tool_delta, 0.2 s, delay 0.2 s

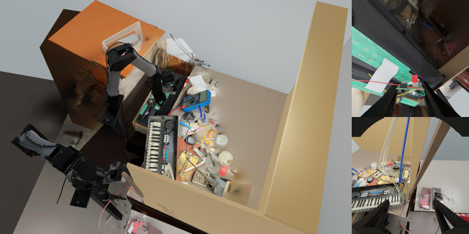R -187 949 271, 83 53 -14, -17 -1 -99, 92. L -100 1297 893, 7 99 -15, 34 -17 -92, 50. Camera 1355, 0 86 52, 100 0 0

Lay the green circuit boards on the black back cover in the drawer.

R500500500 L510501512498507503495
